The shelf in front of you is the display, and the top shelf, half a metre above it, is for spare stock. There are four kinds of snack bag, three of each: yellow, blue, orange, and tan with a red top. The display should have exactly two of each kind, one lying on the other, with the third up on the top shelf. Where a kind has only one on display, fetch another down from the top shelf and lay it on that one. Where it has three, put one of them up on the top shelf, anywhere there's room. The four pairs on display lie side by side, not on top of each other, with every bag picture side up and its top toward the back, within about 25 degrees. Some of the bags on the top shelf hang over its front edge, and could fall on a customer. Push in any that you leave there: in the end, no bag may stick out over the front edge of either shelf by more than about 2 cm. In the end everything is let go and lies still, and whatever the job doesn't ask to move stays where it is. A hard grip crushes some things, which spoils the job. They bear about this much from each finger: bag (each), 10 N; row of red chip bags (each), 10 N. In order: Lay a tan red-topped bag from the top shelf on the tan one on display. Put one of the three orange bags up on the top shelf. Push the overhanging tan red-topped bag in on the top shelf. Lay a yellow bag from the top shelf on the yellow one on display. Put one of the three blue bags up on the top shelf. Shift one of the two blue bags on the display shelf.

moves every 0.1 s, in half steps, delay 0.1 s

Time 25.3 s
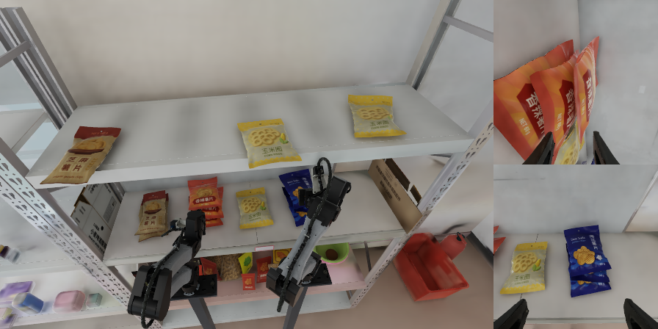C543 R558689415494553585600499507093 L440742427491542590502410543040

L507474514520478499500
L503476512518480497500
L501478510516482497500
L501480508514484497500
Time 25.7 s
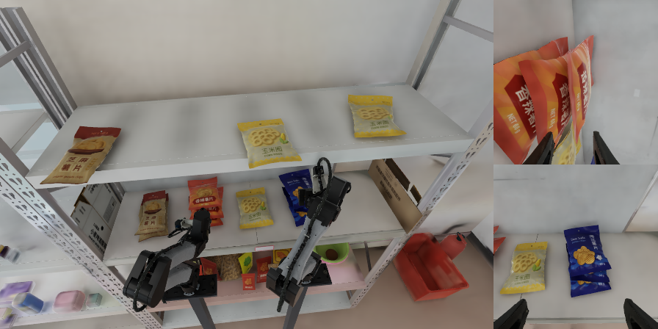C543 R558689415494553585600499507093 L444741429487538591502408539040

L503480508514486497500
L503484508512488497500
L504484506512488497500
L500484506510488497500
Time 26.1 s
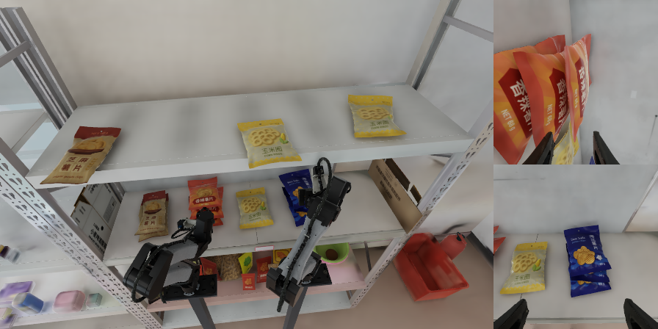C543 R558689415494553585600499507093 L446741429485536592502407537040

L496484506510490497500
L492484505508490497500
L492486503508490499500
L492488503506490498500
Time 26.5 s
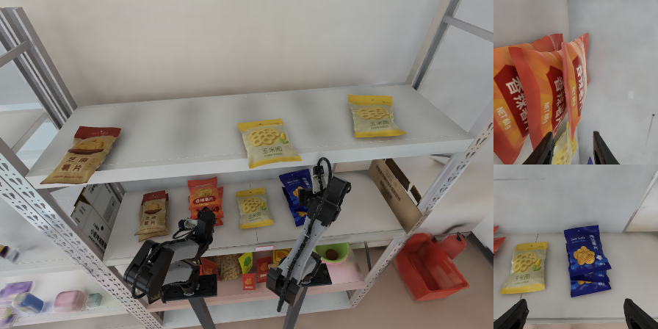C543 R558689415494553585600499507093 L447741430485535593501406535040

L492488503506490498500
L494490502506492498500
L498490502504496498500
L500492502
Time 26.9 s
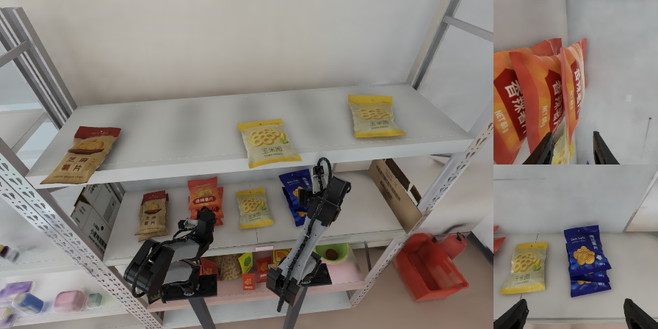C543 R558689415494553585600499507093 L446740430481533593500406533040

L500496502
L502496502
L502496502
L496512528504500500500
L493526554508500500500
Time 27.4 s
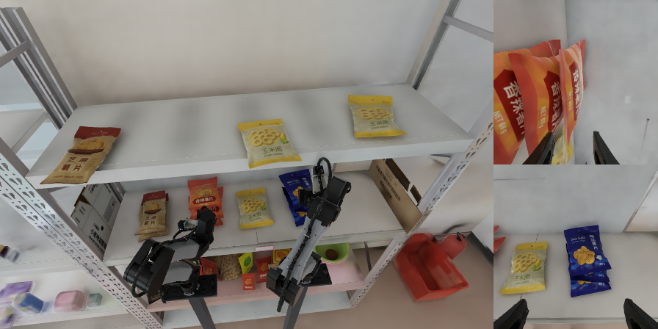C543 R558689415494553585600499507093 L446739430481532593499405532040

L495522550508502500500
L498500558512506499500
L504460564522508493500
L502468564516508497500
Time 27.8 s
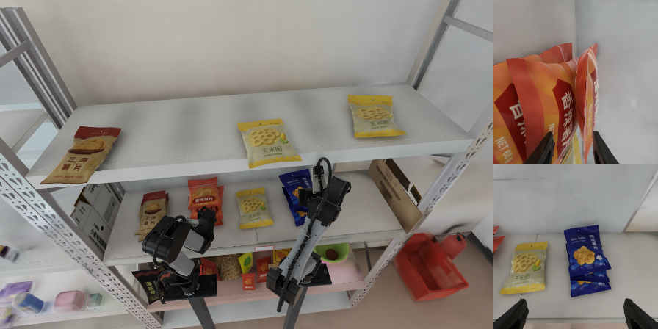C543 R558689415494553585600499507093 L443746436478534592500406534040

L503486552508508500500
L503494540506510500500
L502498536504508502500
L502500526502508502500
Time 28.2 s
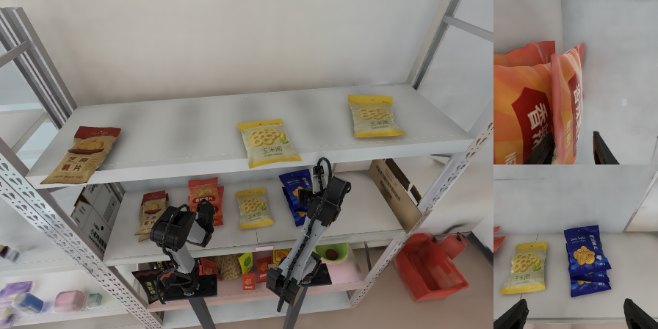C543 R558689415494553585600499507093 L443744445479530593498405530040

L505498522502508502500
L503498520500506502500
L501502522
L499504522
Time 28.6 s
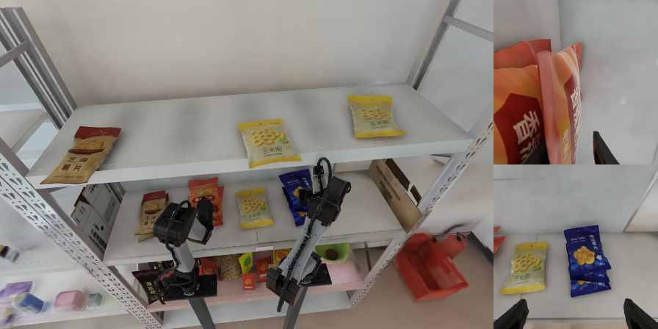C543 R558689415494553585600499507093 L443744448480529594498404529040

L501506512498506502500
L504506502498506504500
L504502498500506504495
L502502498500506504495
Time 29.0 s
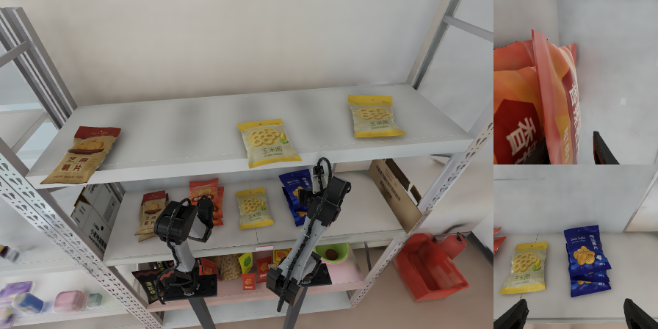C543 R558689415494553585600499507093 L442744450480529594498404529039

L502502498500504502494
L502504498500504502494
L502504498500504502494
L500504498500504502494
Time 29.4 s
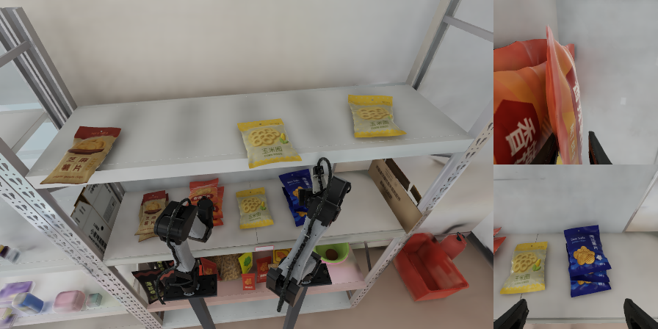C543 R558689415494553585600499507093 L442744450480529594498404529031

L502506498498504502494
L502508496498504502494
L500508498498502502494
L498506498
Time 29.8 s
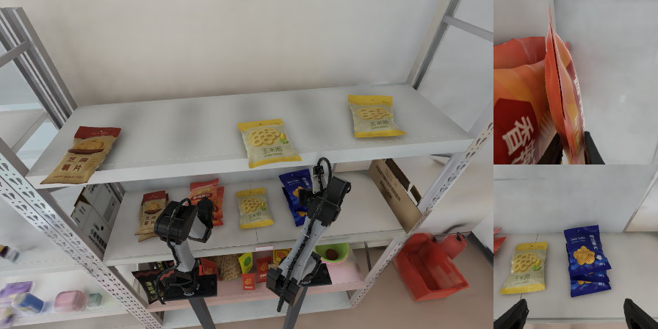C543 R558689415494553585600499507093 L443744450482528594499404528022

hold
hold
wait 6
L498500500500500500505
L498500500500500500505
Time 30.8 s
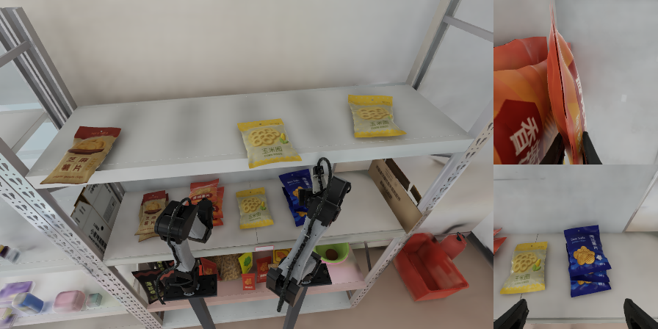C543 R558689415494553585600499507093 L443744450482529594500404529020

hold
hold
hold
hold
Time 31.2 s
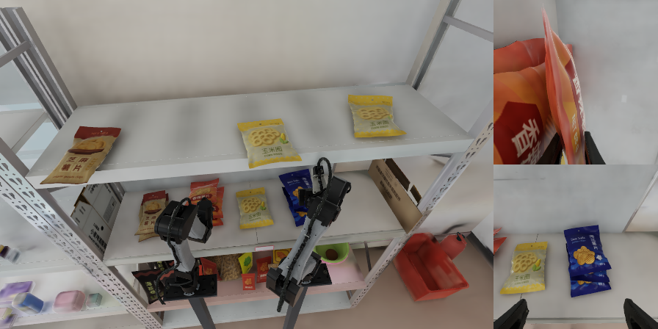C543 R558689415494553585600499507093 L442745450481529594500404529024

L502498500500500500493
L502498500500500500493
L502498500500500500495
hold
hold
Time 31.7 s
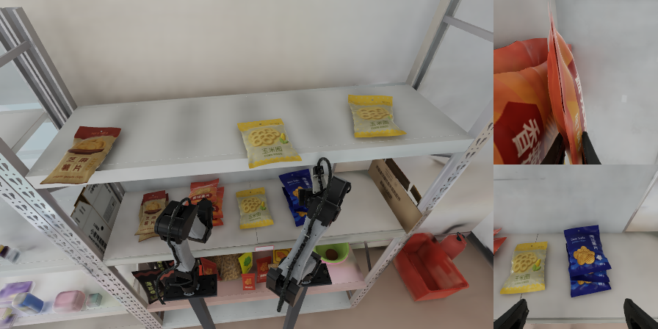C543 R558689415494553585600499507093 L442745450482529594500404529019

hold
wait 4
L500476496510500501500
L502450492522500503500
L501428486532500504500
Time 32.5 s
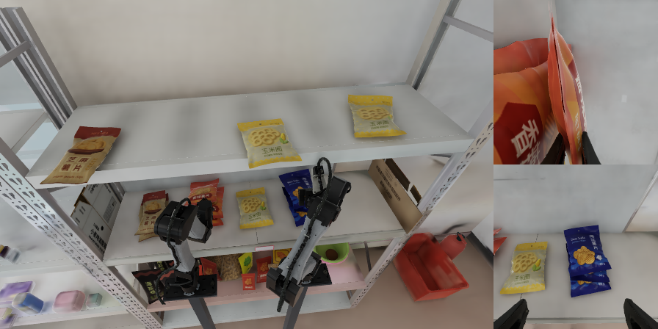C543 R558689415494553585600499507093 L442744449481528594500404529018

L503410486540500504500
L503398484544498503500
L501394480546498501500
L501418484536498500500
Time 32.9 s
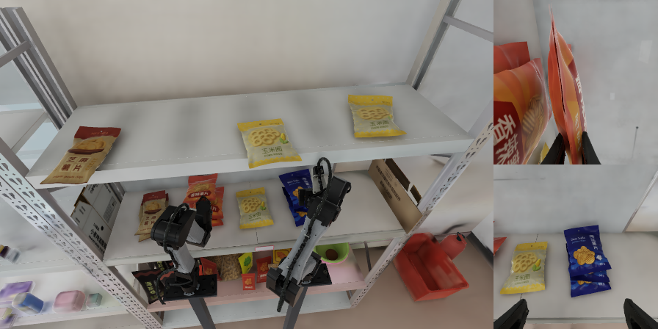C543 R558689415494553585600499507093 L442735446481515597503401516018

L499444490526498500500
L502466498516500499500
L504478498512500499500
L504482498510500499500
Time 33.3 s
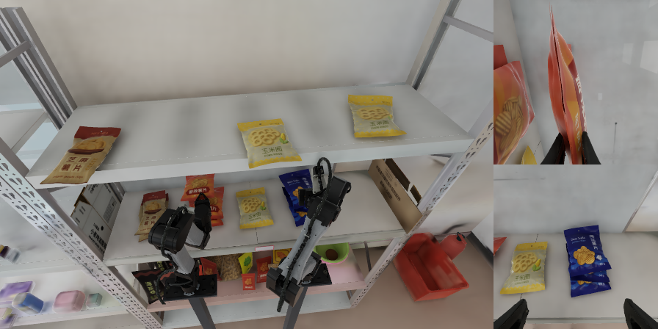C543 R558689415494553585600499507093 L442728445480506598503400506018

L504484498510500499500
L504490500506502500500
L502496500
hold
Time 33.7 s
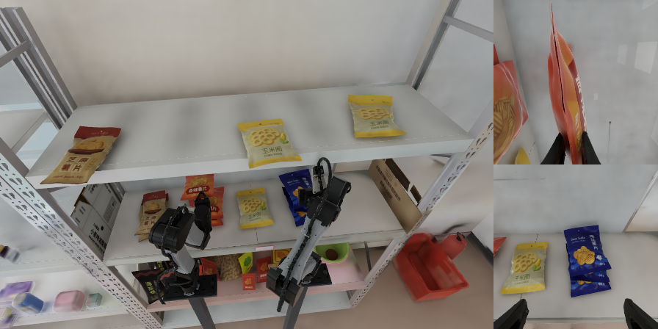C543 R558689415494553585600499507093 L442726445480502598503400502018

hold
hold
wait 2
L495480488
L487458477
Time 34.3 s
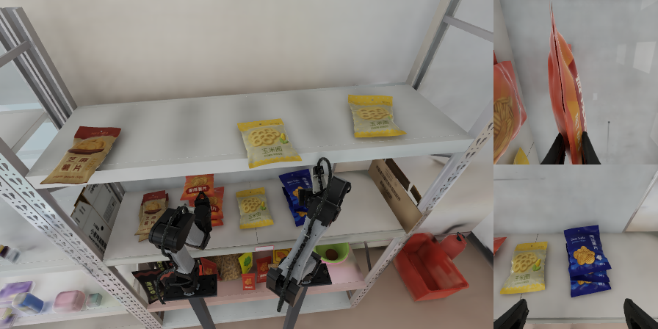C543 R558689415494553585600499507093 L442726445480501598503400502018

L482440465
L482442463
L480468463486500503500
L480480463480500503500
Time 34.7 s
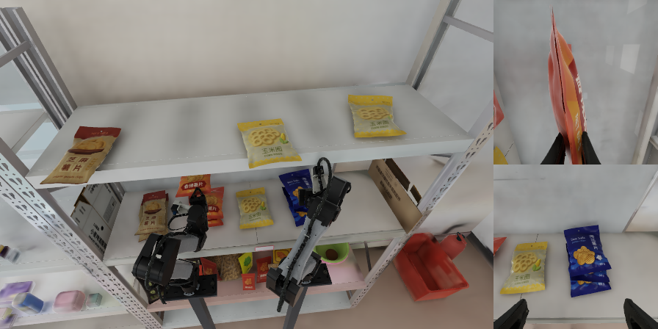C543 R558689415494553585600499507093 L441713440481493598501400493018

L480476461480502503500
L483464457482502501500
L483458451484502501500
L483460447482504501500
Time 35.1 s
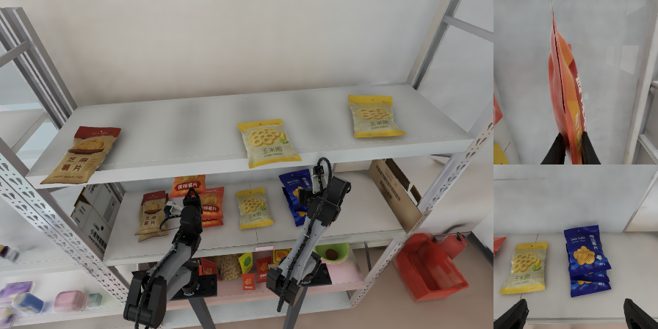C543 R558689415494553585600499507093 L437703431480494598501400495018

L480460437482502501500
L479456427482502499500
L481456413482504499500
L480456403482504499500
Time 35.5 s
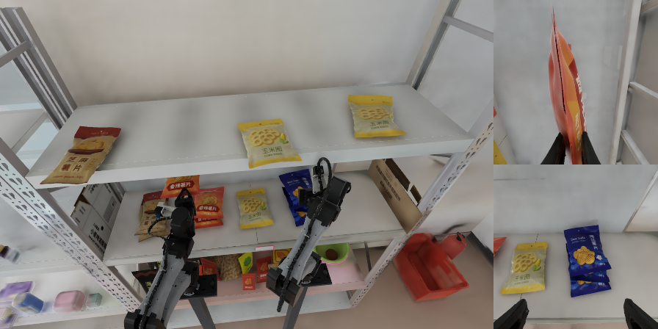C543 R558689415494553585600499507093 L433691420481494598501400494018

L482464403484504499500
L488476411484504499500
L491486417482504499500
L496498440484504497500
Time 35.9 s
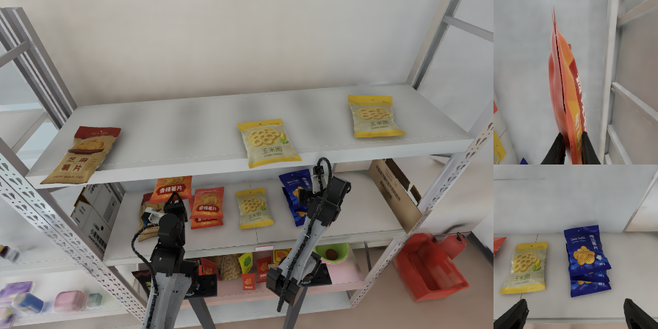C543 R558689415494553585600499507093 L430681406481495598502400495018

L496490434488502497500
L497486426492502496500
L496472412494502496500
L501474426498504496500
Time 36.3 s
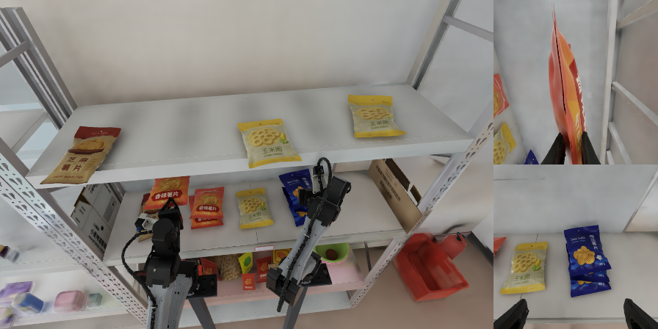C543 R558689415494553585600499507093 L428678396480500598502400500018

L503478426498504496500
L503488424494502496500
L502480410496502496500
L501480422
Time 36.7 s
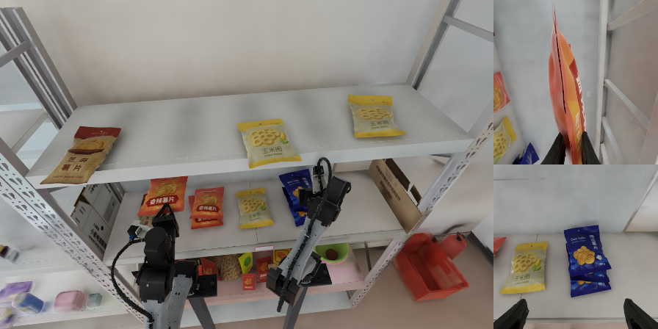C543 R558689415494553585600499507093 L428672386482500598502400500018

L503486422
L503494420496500496500
L504488408498500496500
L505492424
